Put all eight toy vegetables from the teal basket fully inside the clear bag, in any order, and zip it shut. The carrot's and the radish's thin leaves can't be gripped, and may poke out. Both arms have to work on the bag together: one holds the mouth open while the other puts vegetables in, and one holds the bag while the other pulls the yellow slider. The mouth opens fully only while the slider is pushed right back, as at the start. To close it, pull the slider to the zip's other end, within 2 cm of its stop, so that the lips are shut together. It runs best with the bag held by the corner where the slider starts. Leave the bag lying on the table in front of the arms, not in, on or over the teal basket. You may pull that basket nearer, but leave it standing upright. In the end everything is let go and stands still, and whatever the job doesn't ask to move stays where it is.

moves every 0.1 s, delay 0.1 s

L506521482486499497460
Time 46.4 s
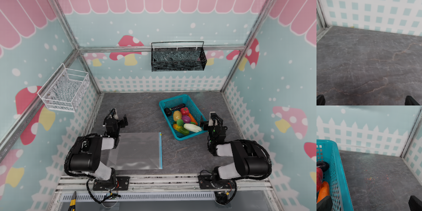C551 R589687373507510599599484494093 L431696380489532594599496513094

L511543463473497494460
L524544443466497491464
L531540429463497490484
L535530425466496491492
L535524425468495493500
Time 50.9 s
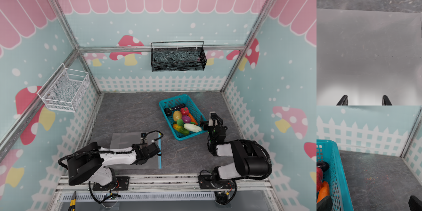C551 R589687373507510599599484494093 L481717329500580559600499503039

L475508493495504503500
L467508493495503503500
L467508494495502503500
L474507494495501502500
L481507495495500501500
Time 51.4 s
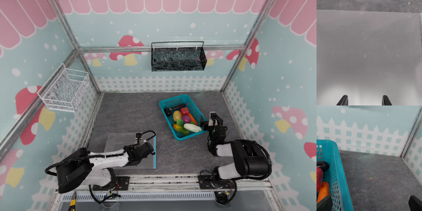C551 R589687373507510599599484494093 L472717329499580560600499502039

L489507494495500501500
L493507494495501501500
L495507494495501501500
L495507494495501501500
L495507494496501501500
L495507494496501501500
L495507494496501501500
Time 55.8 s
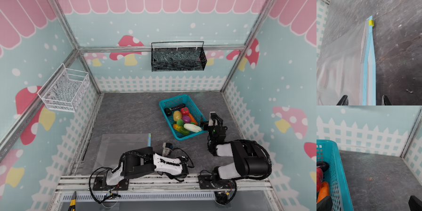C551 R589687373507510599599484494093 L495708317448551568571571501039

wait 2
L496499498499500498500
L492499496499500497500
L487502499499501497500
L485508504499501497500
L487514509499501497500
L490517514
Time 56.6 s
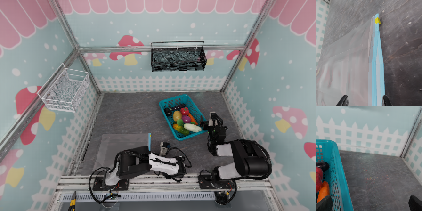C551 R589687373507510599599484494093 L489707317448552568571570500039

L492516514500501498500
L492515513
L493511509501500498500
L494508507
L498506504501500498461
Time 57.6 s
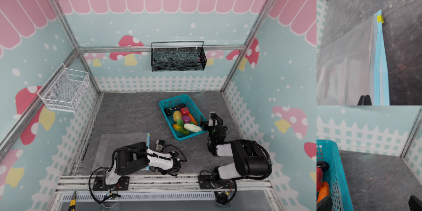C551 R589687373507510599599484494093 L485711321447552567570571500000

L500504501
L499503501
L499502501
hold
hold
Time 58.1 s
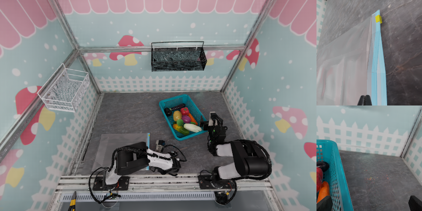C551 R589687373507510599599484494093 L485712322448553567572570501000

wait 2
L499497497500499502500
L498494494
L500491490500498502540
L503488486499498502540
L506488483499499501525
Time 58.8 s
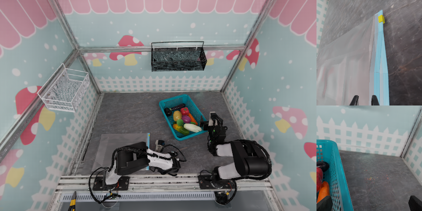C551 R589687373507510599599484494093 L484711321447552567572570503027

L507490481
L504494483498499502500
L503496486498499502500
L500499490498499502500
L499500491497498502500
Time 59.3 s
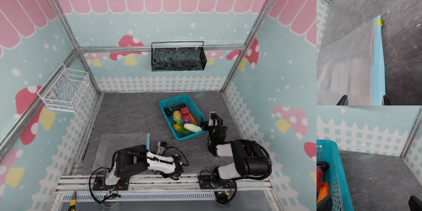C551 R589687373507510599599484494093 L488707318450551570573568502039

L498501492497498503500
L498501492497498503500
L499501493497498503500
L499501493497499502500
L499501494497499502500
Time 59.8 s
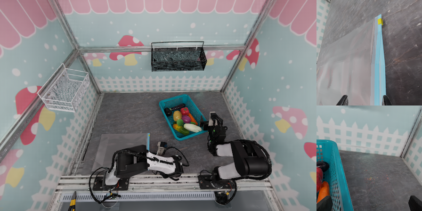C551 R589687373507510599599484494093 L488707317449552569573568503039

L498502495498499502500
L498501497
hold
hold
hold
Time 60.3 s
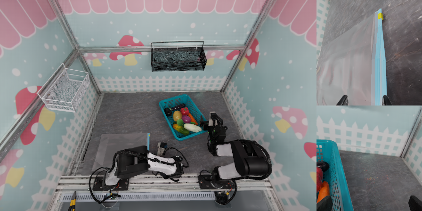C551 R589687373507510599599484494093 L487708316447552567571570502039

hold
L502503503500502499500
L504506505500503498500
L502510508500504498500
L499513511501505498500
L496512514501504498500
L496510517502503498500
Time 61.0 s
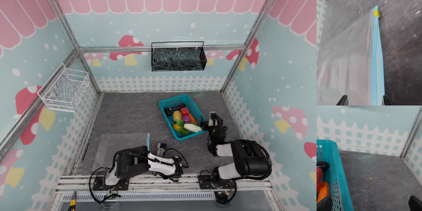C551 R589687373507510599599484494093 L486711316448553567571571499039

L496507519503502497500
L495505518503502497500
L495503515503502498500
L497500513503501498500
L500498510503501497500
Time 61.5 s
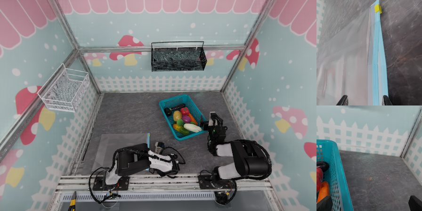C551 R589687373507510599599484494093 L483714320447552566569572499039

L501497509503502497500
L502497508503502497500
L501496508503502497500
L502496508503502497500
L502496508503502497500
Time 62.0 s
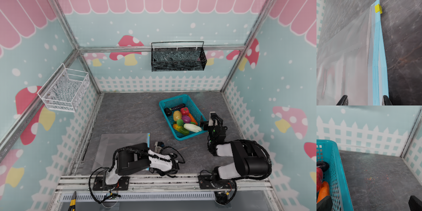C551 R589687373507510599599484494093 L482714320447552566570572499039

L502496507503501497500
L502497504502501498500
L501499502
hold
hold
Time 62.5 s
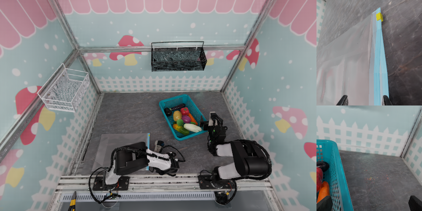C551 R589687373507510599599484494093 L483713322449552568571570500039

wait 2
L499501500
L498501499
L498501499500500500461
L499501500500500500461
L500501500500500499483
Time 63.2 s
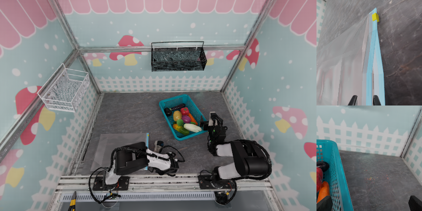C551 R589687373507510599599484494093 L482714322449552569571570500001

hold
hold
hold
hold
hold
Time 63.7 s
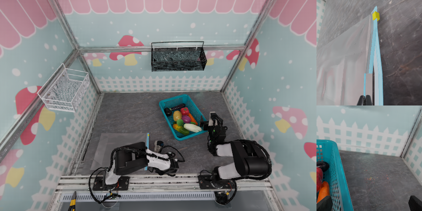C551 R589687373507510599599484494093 L483714322449552569572570500001

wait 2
L503498503498504500500
L506496505496508500500
R498519500487498497469 L507486511494513498500
R495537501474496495469 L508477516492517496500
R491532508466493491484 L507467520491520493500
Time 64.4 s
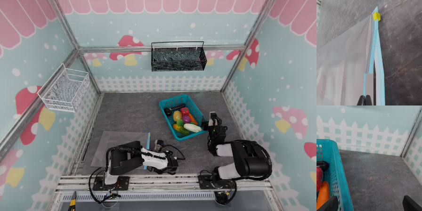C551 R589688374507515599598483495063 L483710324457558569573567489001

R488524515462490488500 L508461521491522492500
R485512512462487486500 L507460520491523490500
R482502506464483485500 L508463518489524490500
R479498495464479486500 L507467515487525489500
R476493489465475487500 L508468512486525489500
